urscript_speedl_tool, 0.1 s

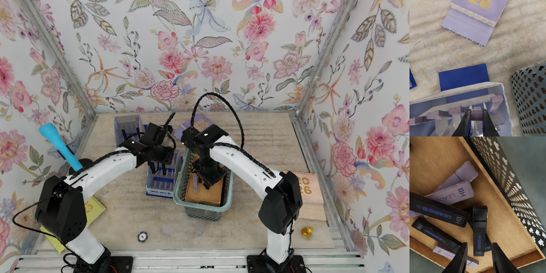R 6 710 369, -1 100 -1, 67 0 -74, 28. L -157 744 509, 23 82 52, 94 -4 -35, 13. Camera 884, -1 78 63, 100 1 0

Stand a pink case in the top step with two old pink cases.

speedl(in_tool([0.000, 0.000, 0.000, 0.00, 0.00, 0.00]), a=5) # right
rq_move(184) # right
speedl(in_tool([0.000, 0.000, 0.000, 0.00, 0.00, 0.00]), a=5) # left
rq_move(232) # left
